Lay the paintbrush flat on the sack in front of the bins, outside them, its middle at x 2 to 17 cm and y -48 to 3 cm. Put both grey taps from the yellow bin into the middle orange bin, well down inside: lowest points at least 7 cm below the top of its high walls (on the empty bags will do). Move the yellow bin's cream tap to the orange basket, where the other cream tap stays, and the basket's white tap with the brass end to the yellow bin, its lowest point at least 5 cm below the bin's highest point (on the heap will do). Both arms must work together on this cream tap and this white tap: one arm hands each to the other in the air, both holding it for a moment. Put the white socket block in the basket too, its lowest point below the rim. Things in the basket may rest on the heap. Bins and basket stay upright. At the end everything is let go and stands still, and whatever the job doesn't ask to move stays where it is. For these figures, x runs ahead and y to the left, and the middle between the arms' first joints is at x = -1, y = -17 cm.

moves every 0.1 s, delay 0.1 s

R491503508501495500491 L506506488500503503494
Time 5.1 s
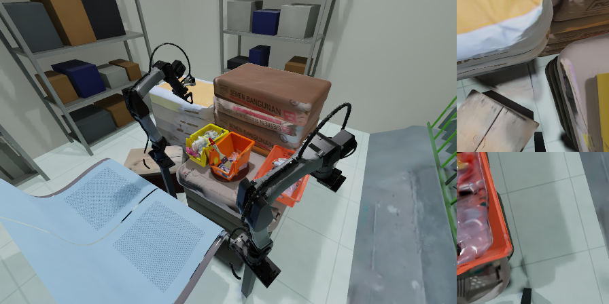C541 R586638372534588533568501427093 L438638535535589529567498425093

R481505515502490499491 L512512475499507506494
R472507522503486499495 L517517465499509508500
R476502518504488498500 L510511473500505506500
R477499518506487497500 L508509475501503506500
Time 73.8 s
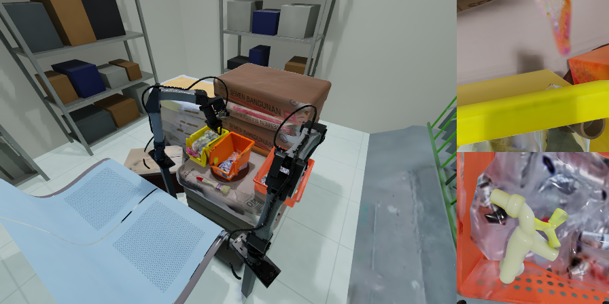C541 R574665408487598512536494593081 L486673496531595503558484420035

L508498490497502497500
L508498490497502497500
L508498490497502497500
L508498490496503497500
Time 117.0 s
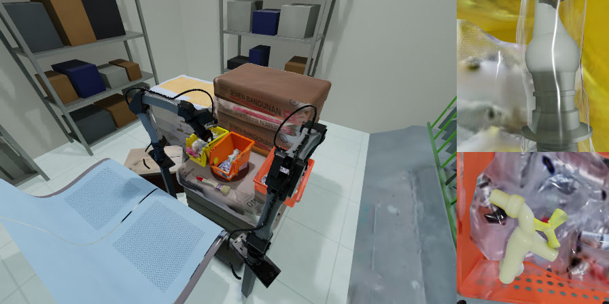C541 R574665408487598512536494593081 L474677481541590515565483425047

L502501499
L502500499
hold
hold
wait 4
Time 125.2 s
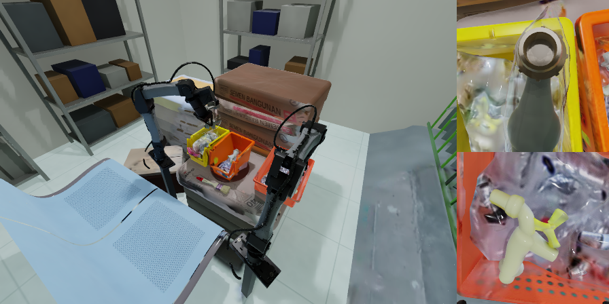C541 R574665408487598512536494593081 L475650486536591520567490426028

L508501500
L508501500
L508500500
L509500500
L509500500
L509500500
L509500500
L509500500
R500499505501506500500 L515500487500498498490
R500498510501511499500 L521500473499496498490
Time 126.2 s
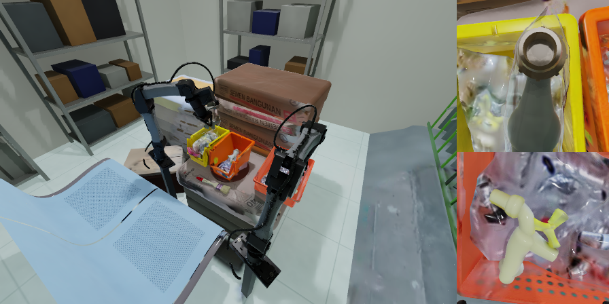C541 R574665408487598512536494593081 L474651486535592520567490427028

R500497516501515499500 L525499462499494497490
R501497514501513498500 L519499475499493497490
R501497517501514498491 L516498478500490497490
R502499518500516498491 L517497476500489497490
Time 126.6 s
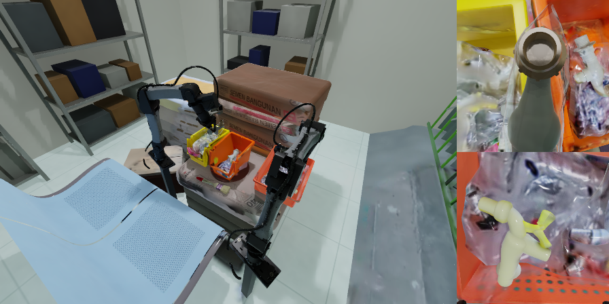C541 R574664410488598514547493588079 L480651474535592517567488427028

R503498521500518498495 L522497470500489496490
R503499517500514498500 L517500476500491497490
R503499517501515498500 L515501478500490498490
R503499517500516497500 L516500476500490498490
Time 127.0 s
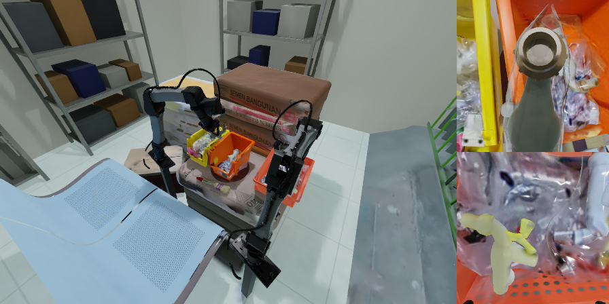C541 R574663414491599515558493581073 L485651463536592518571486431028

R504498521501518497500 L520500469500489497490
R503498526501522497494 L519511467501490500490
R503498528501526497494 L516521470502490503490
R503499522501520497500 L511519486503492503490
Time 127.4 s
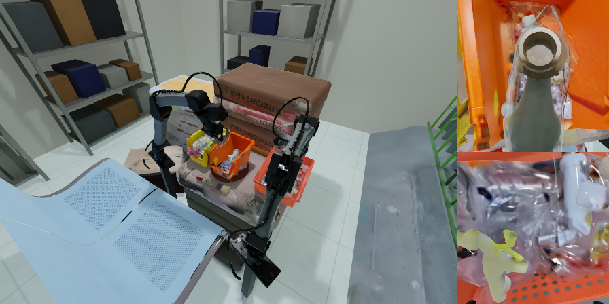C541 R574662419495599516571492570069 L490652451536591518576483437028

R503499520500520497500 L506527496505493504490
R503498520500522497500 L503532503505495506490
R504497519500520497500 L504533504506496506490
R501500512500514498500 L505541503506498507490
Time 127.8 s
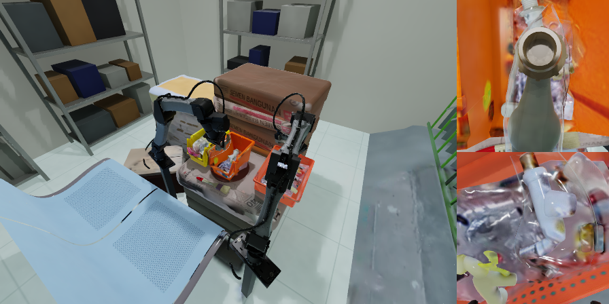C541 R574661426501598517583490555067 L491659448530593522580489440028

R501502504499508499500 L506544502505499507490
R501502501499505499500 L505543503505499507490
R501502502499503499500 L506531502504499505490
R501502502 L506527502503499503490
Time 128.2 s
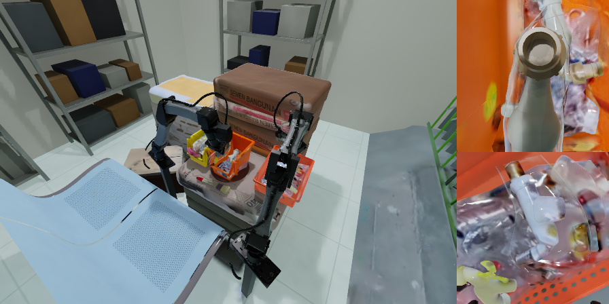C541 R574661427503599517587489548067 L491670448522594526580498441028

R501501503 L505524502502499502490
R501501503 L504525503502499503490
R501501504 L504523503502499503490
R501501504 L504519503502499502490
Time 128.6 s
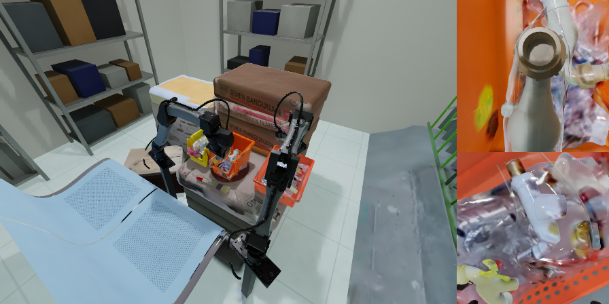C541 R574661427502599516588490547067 L491675448520594527580500441028

R501501504 L502519503502499502490
R502501505 L502518503
R502501505 L502518503
R501501505 L502518503
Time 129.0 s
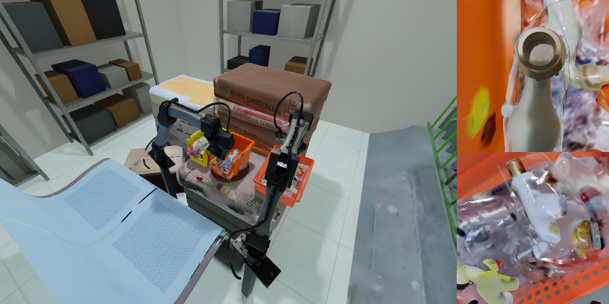C541 R574661427502599516588490547067 L491679447519594527580501441028

R501502504 L502518503
R501502504 L502515504
R501502504 L503511503
R501502504 L502509503
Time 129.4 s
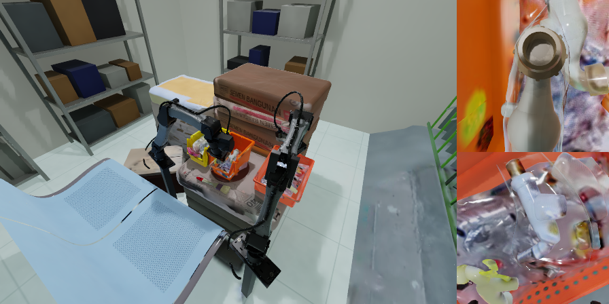C541 R574661427503599516588490547067 L491681447519594528581501441028

R501502504 L501509504
R501502504 L501509504
R501502504 L501509505
R501502504 L501508504
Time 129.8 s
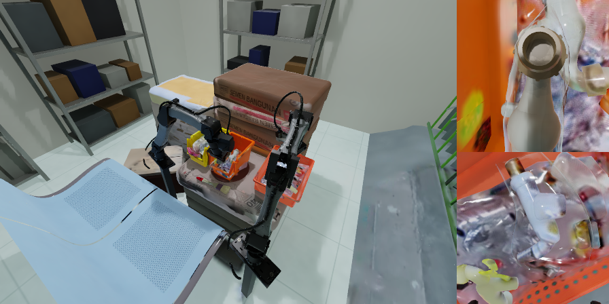C541 R574661427503599516588490547067 L492682447520594527581500441028

R501502504 L501508504
R502501503 L500508504
R501500502 L500508504
R501499501 L501508504
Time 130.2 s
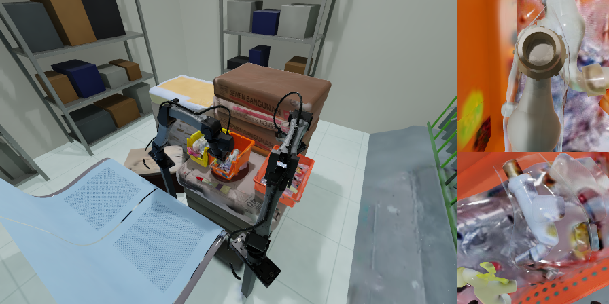C541 R574662427504599516588489547067 L492682447520594527581500441028

R500498501 L501508505
R500498501 L501508505
L500508504
R500498501 L500508504
R500498501 L500508504
R500498501 L501508504
L500508504
L501508504
L501508505
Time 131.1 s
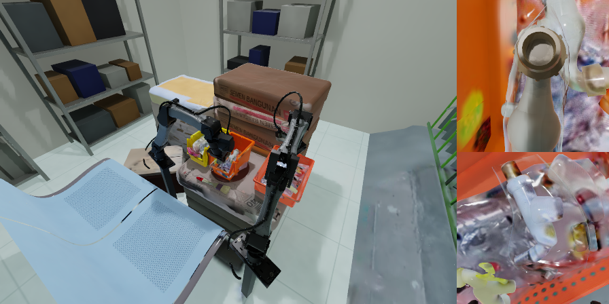C541 R575661428504599516588489547067 L492682447520594527581500441028

L501508505
L500508504
L501508506
L503508509
L504508511
L504508512
L503508511
L502508509502501502490
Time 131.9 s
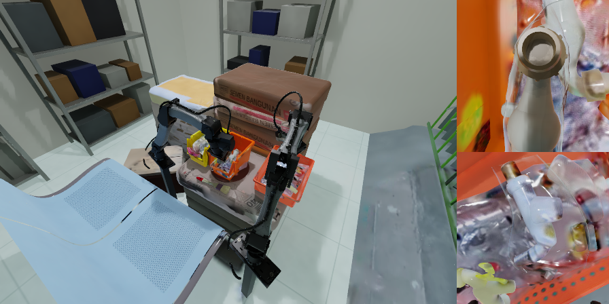C541 R575661428504599516588489547067 L492682448520594527581500441028

L501508507502501502490
L501507506
R500511502 L501506506502500502517
R500522505501500500500 L501506506502500502517
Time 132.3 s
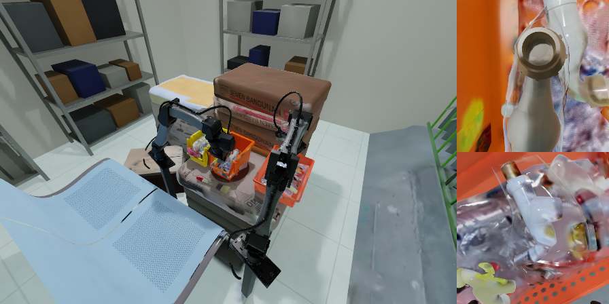C541 R575662428504599516588489547067 L493682449520594527581500441028

R500532507 L501506506502500502516
R500528508504501499500 L501506506
R502518512508501498500 L500491505501500500500
R502512512509502497500 L499476505501500499500
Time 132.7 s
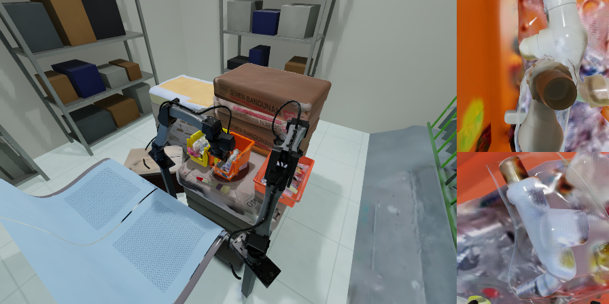C541 R574675429501599511588494547067 L493682449520594527581500441044

R502504511509501497500 L500471505500500498500
R501496508508501498500 L499462505500500496500
R500489505507501498500 L496462506500500497500
R499486502506501499500 L495460506500500497500
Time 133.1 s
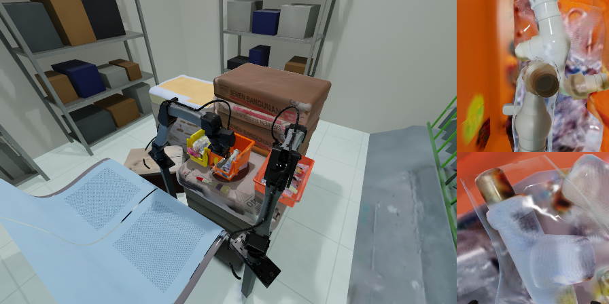C541 R575681431503599514588491546067 L493674448522594526581497441044

R498487500505500499500 L495468507500500497500
R497488498504500499500 L494473507
R497488498504500500500 L494477508501500499500
R496488497503500500500 L497477506501500498500
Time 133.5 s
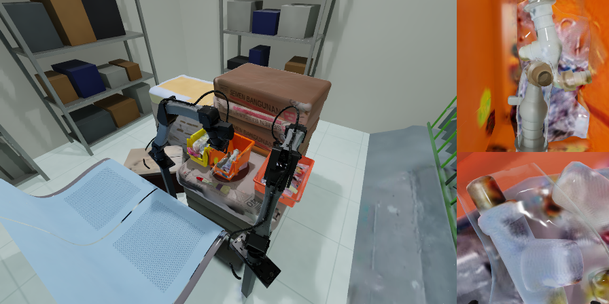C541 R575681432503599516588490546067 L492666449524594525581495441044

R497488497503500500500 L497481506
R497488497503500500500 L497484506502499498500
R497488497503500500500 L498485507
R497488497503500500500 L498486506
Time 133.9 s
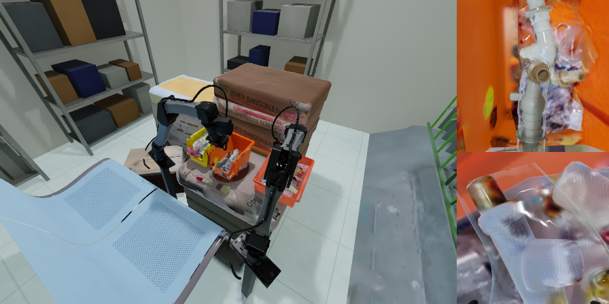C541 R575681432503599516588490546067 L492662449525594525581494441044

R497488497503500500500 L499485505501500498500
R497489497 L499488505
R497493498 L499493505
R498498499 L500495505
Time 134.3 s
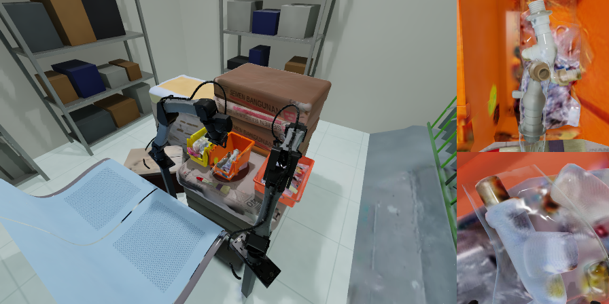C541 R575678432504598518588488546067 L492659449527593524581492441044

R499503499 L500497504
R499504499 L501497504
R499504499 L501497504
R500504499 L501497504
R500504499 L501497504
R500503499 L502497504
R500503500 L502497504
R500503500 L502497504
R500503500 L502498504
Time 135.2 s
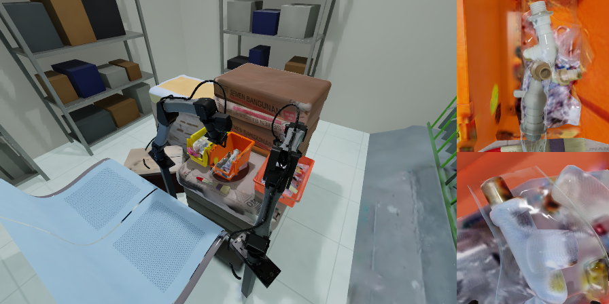C541 R575677432504598519588488546067 L491658450527593524581492441044

R500503500 L502498504
R500503500 L501498504
R500503500 L501498504
R500503500 L502498504
R500503500 L502498504
R500508501 L502498504
R500512501 L502499504
R501515502 L501500504
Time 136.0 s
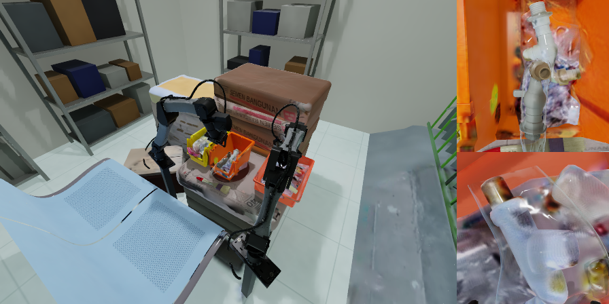C541 R575678431504598519588488546067 L491657450527593524581492441044

R501511504 L501500504
R502509506 L501500504
R502510506 L502500504
R501513505 L502500504
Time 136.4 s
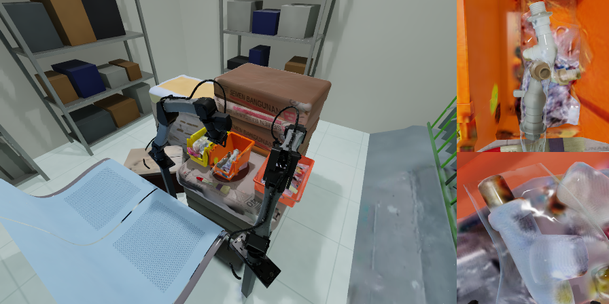C541 R575680431503598518588488546067 L491657450527593524581492441044

R501514505 L501500503
R501513505 L501500503
R501510505 L501500503
R501509504 L501500503
